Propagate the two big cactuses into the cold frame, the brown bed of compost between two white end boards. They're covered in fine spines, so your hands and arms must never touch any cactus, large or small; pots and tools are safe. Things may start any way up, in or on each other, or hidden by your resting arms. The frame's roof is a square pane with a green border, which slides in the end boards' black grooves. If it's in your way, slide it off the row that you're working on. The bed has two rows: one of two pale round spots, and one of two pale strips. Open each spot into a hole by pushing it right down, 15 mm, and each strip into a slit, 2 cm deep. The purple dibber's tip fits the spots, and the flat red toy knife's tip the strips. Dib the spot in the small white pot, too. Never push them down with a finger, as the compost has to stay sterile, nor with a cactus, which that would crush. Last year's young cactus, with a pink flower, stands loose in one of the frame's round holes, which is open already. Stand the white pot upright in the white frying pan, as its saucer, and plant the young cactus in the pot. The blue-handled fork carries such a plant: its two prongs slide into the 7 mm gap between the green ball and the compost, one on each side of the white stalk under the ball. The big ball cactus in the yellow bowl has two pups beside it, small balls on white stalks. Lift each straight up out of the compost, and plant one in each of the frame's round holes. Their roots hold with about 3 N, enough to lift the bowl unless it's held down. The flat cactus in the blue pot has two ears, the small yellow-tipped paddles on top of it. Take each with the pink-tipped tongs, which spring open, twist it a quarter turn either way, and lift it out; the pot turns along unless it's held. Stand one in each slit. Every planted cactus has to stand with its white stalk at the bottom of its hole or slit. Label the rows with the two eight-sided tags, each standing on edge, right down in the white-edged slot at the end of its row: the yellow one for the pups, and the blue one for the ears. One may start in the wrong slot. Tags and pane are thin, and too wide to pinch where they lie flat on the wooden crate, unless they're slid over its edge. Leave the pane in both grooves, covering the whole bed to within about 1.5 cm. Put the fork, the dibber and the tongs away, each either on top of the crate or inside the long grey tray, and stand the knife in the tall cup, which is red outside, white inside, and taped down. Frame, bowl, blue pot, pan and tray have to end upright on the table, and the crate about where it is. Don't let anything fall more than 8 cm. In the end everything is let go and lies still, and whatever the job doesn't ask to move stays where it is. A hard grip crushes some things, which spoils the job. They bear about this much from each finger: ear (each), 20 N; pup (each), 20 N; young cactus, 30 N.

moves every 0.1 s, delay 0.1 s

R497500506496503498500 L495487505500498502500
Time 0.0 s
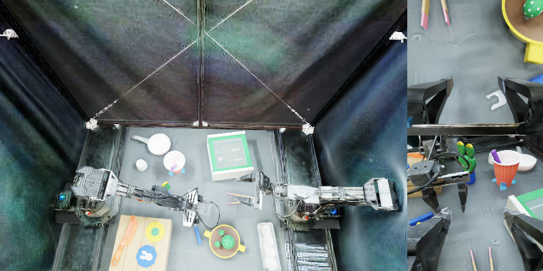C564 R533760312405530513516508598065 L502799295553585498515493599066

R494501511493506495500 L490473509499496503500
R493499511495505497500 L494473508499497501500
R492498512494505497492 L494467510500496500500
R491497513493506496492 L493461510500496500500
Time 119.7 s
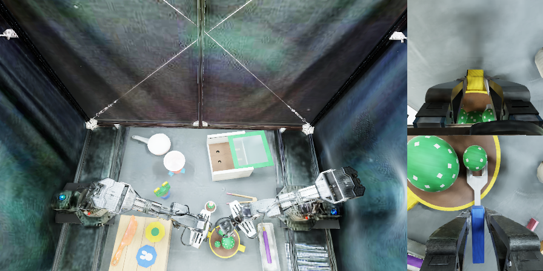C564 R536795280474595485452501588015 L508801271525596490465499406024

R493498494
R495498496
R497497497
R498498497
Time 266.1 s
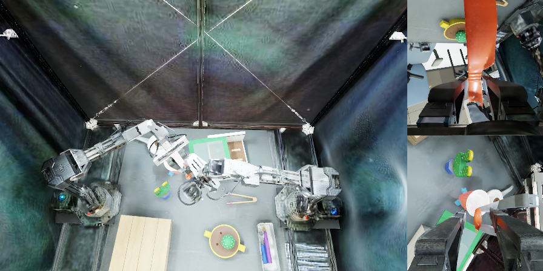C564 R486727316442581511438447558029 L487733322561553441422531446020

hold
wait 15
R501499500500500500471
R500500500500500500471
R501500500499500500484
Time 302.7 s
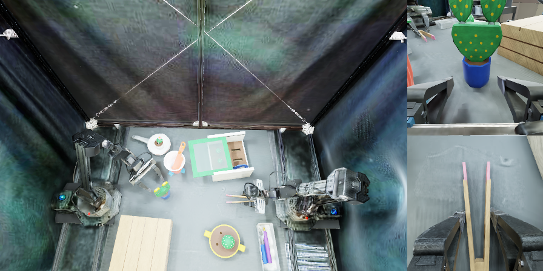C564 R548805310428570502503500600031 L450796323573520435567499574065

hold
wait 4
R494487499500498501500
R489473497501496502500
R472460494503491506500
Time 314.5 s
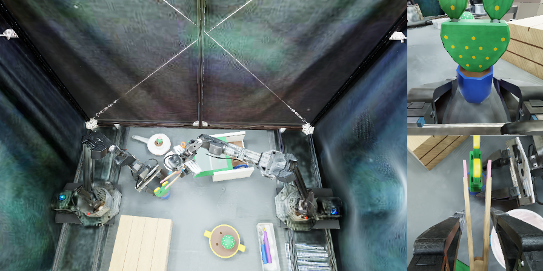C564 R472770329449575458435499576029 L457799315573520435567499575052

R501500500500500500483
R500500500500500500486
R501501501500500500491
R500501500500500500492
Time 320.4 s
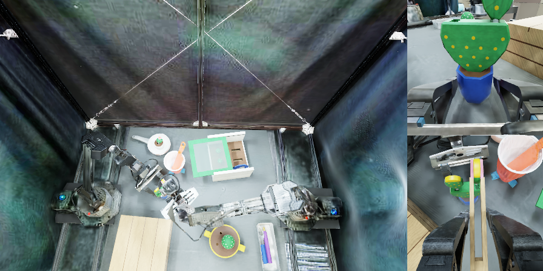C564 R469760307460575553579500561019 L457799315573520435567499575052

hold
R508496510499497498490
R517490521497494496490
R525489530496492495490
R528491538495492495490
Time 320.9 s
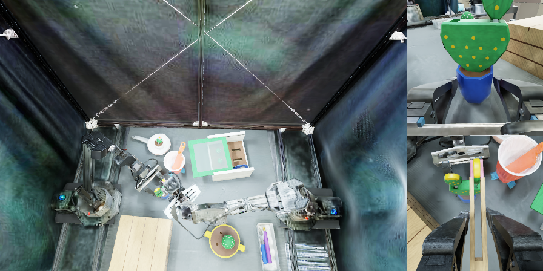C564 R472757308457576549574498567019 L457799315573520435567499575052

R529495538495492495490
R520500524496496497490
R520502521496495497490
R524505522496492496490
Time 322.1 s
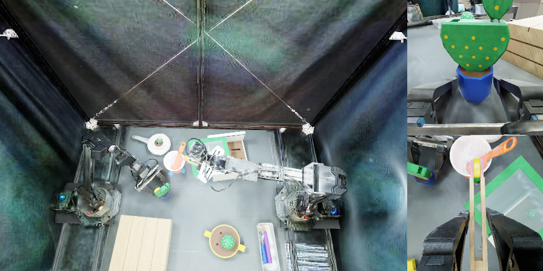C564 R498751335453584528550499587019 L457799315573520435567499575052

R532510525496492498490
R523510522496497498490
R523510518496497499490
R526512517496494499490
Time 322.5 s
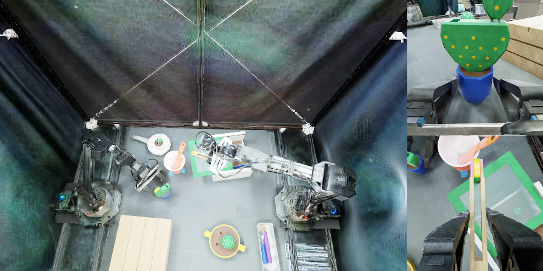C564 R507751342451584523541499591019 L457799315573520435567499575052

R533512523496493499490
R524511519496498499490
R523512517496498499490
R526513515496494499490
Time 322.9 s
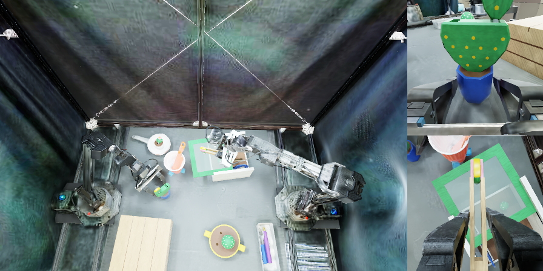C564 R516751348449584518532499595019 L457799315573520435567499575052

R534513521496493499490
R524513517495498500490
R524513515495498501490
R527514514496494501490
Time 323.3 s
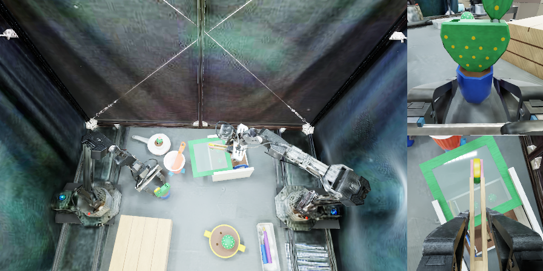C564 R526751355447584514524499597019 L457799315573520435567499575052

R534514519496494501490
R524513516495498501490
R523514513495498501490
R527516512495495502490
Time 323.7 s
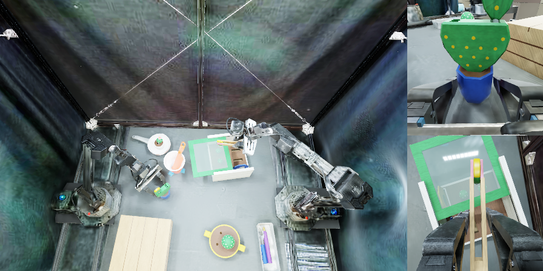C564 R535753360445583510515498599019 L457799315573520435567499575052

R534516518496494503490
R524514513495498502490
R522517511494498503490
R524522510495494503490
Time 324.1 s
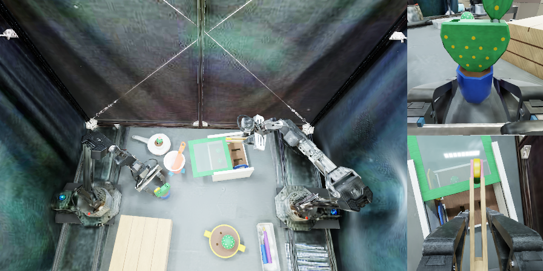C564 R545754365443582507507496600019 L457799315573520435567499575052

R532527515495494504490
R523523511494498503490
R516529507493498503490
R513537505493495504490
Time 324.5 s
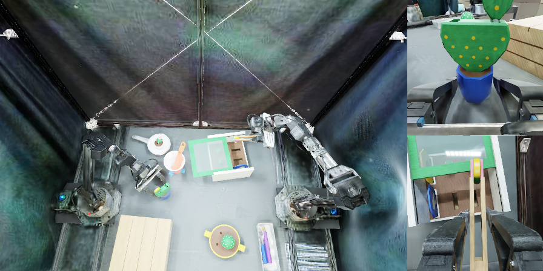C564 R555759370440580503498494600019 L457799315573520435567499575052

R518543508493494504490
R514533506493498503490
R506531503493499503490
R500532501493498504490
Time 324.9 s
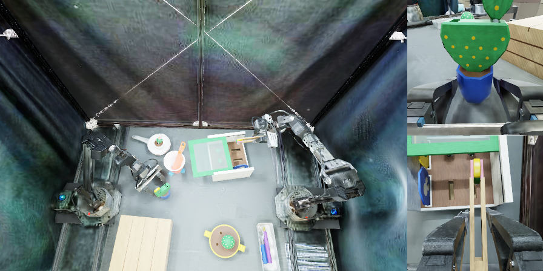C564 R560768373438579498490495599019 L457799315573520435567499575052

R500533501493498504490
R501529502494499503490
R501525501494500503490
R500522500494501502490
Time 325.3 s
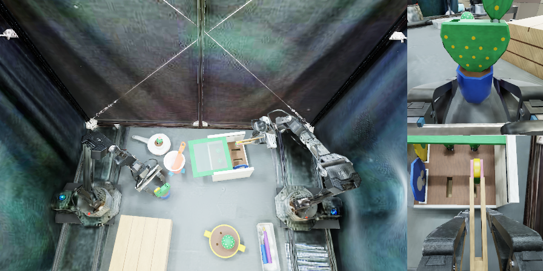C564 R560775374437577494484495599019 L457799315573520435567499575052

R501519499494502502490
R500519498494502502490
R500519498494502502490
R500518498494502502490
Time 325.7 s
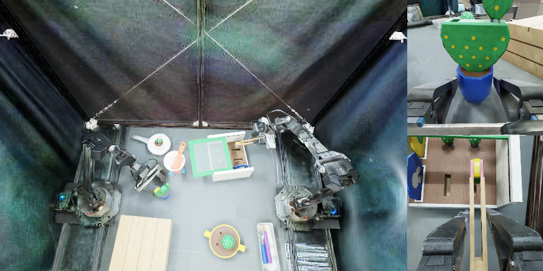C564 R560778374436577493483495598019 L457799315573520435567499575052

R501518497494502501490
R501516497494503501490
R501513498494503501490
R500511497494503501490
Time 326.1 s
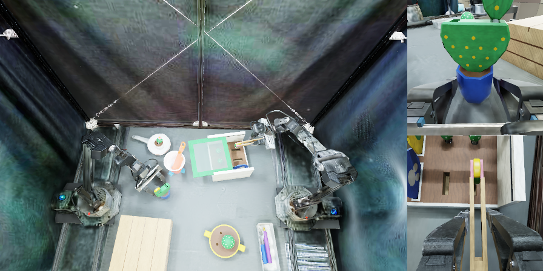C564 R559781375436577493482495598019 L457799315573520435567499575052

R501511496494502502490
R500510497495502502490
R501510497495503501490
R500507497496502501490
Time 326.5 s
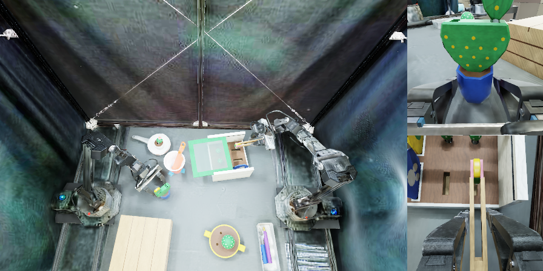C564 R559782374436576492483496598019 L457799315573520435567499575052

R500504498497501501490
R500502499
hold
hold
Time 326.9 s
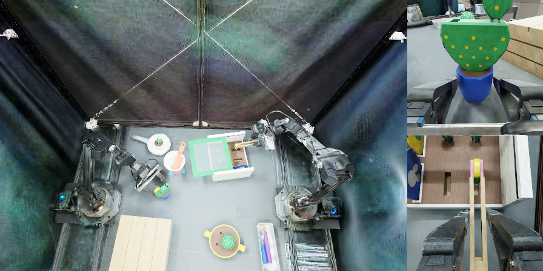C564 R560784374435575490484499599019 L457799315573520435567499575052

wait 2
R500503500
R501506500
R501508500
R501508501
R500506501
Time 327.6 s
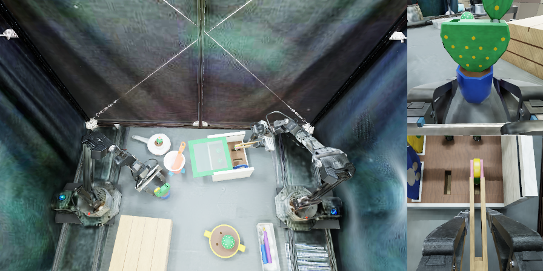C564 R560786374435575490484500599019 L457799315573520435567499575052

R500505501
R500507500
R500508500
R500509501
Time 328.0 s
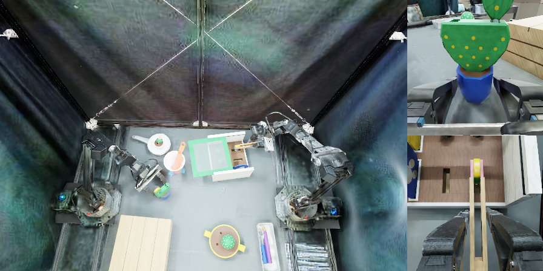C564 R560788374435575490484500599019 L457799315573520435567499575052

R500506500
R500503500
hold
hold
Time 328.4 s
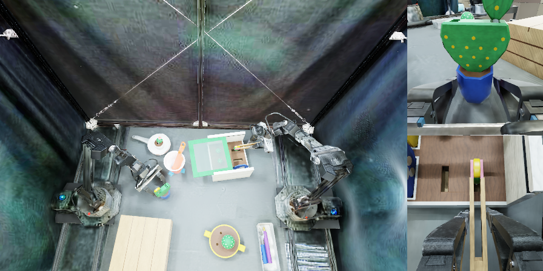C564 R560790374435575490485500599019 L457799315573520435567499575052

hold
R500503500
R500507500
R500506500
R500506500
R499506500
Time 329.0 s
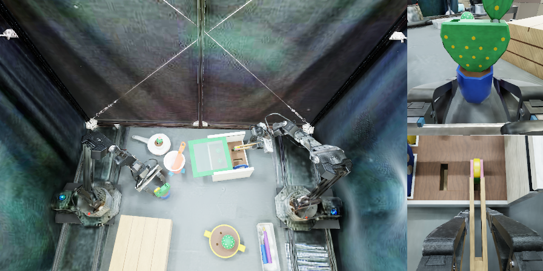C564 R560791374435575490484499599019 L457799315573520435567499575052

R500506500
R500503499
R500502499
hold
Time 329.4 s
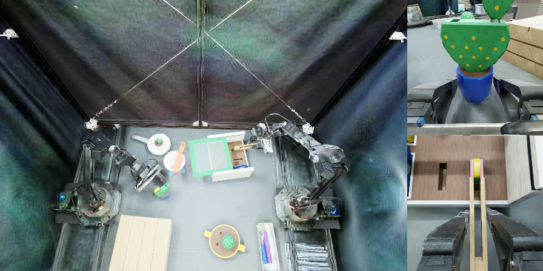C564 R560792374434575490485499599019 L457799315573520435567499575052

R500502499
hold
R500502499
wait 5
R501500499500500500506
hold
R500499500500500500508
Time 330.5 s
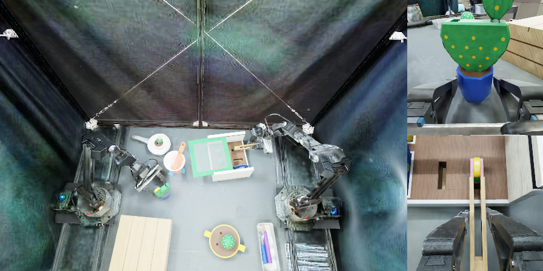C564 R560793374435575490485499599019 L457799315573520435567499575052

hold
R499498500500500500514
R499498500
R499498501500501500496
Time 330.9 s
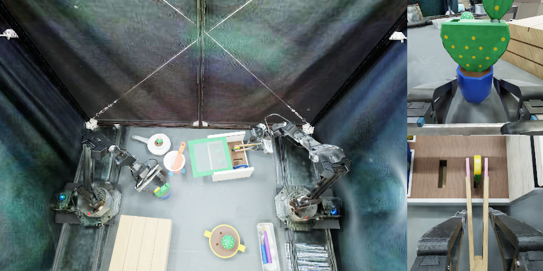C564 R560793374435575490484499599030 L457799315573520435567499575052

R499498500500501500490
R499497501
R499497501
R500497501
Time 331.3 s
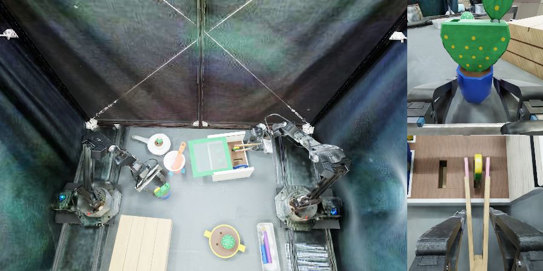C564 R560793374435575490485500599028 L457799315573520435567499575052

R500498501
hold
hold
hold
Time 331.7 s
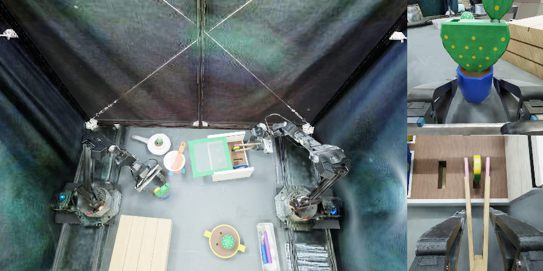C564 R560793374435575491485499599028 L457799315573520435567499575052

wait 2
R508498502
R516497502
R523495504
R528494506
R518477502500498502490
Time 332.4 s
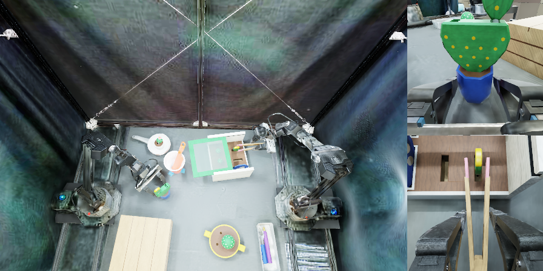C564 R565792374435576490485500599028 L457799315573520435567499575052

R507461498500496504514
R485452493500493505500
R468452489500492504496
R460464486500491502486
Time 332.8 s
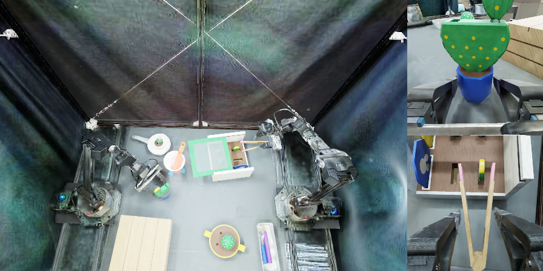C564 R565779373433573487481500598038 L457799315573520435567499575052

R459475485501491501492
R462481488501492501500
R474486493501495501500
R473490493501495500500
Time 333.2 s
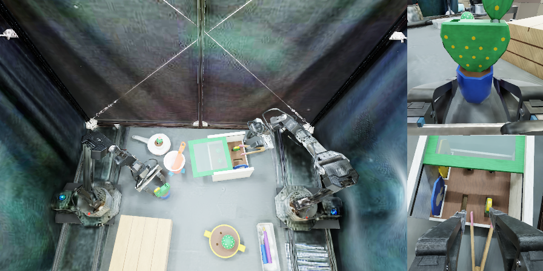C564 R551771367434572479471501596028 L457799315573520435567499575052

R469491491501495500500
R461491488501493499500
R471495492501495499500
R472498492501495499500
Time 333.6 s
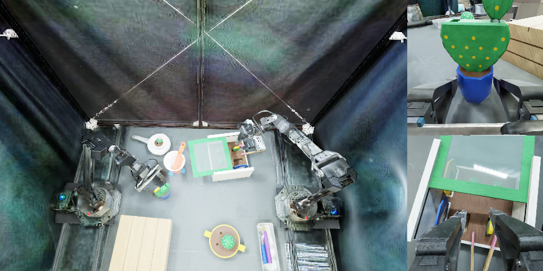C564 R542768363436573476466500594028 L457799315573520435567499575052

R468498491501495499500
R462498487500494499500
R470499490500495499500
R471499491501496500500
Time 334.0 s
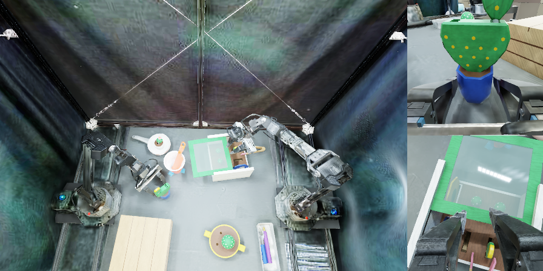C564 R530767357439574471458501591028 L457799315573520435567499575052

R468499490501496500500
R462498487501495499500
R471499489500495499500
R471498489501495500500
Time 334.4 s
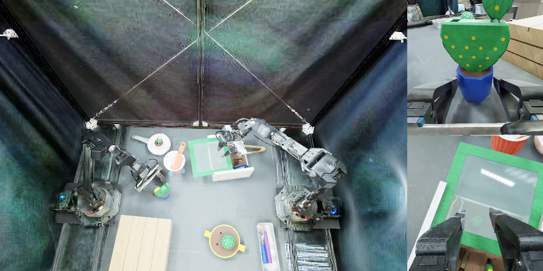C564 R519767352441575468453501588028 L457799315573520435567499575052

R468498489501496500500
R462497485501495500500
R470499487501496500500
R471498488502496500500
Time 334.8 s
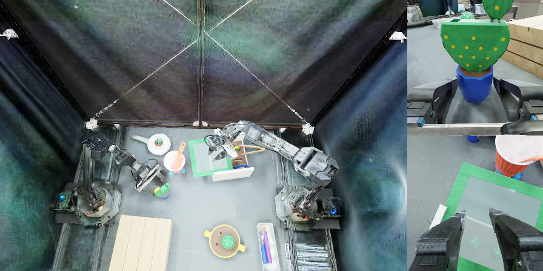C564 R509766347444575465448501586028 L457799315573520435567499575052

R468496488502496500500
R462495484502495501500
R471497486501496501500
R472497486502496501500
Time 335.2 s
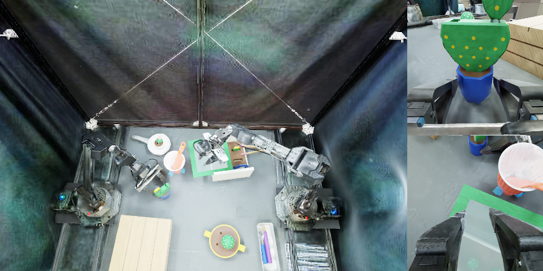C564 R499765341447576463444501583028 L457799315573520435567499575052

R468497486502497501500
R463496482502496501500
R471496484502496501500
R471499486502496502500
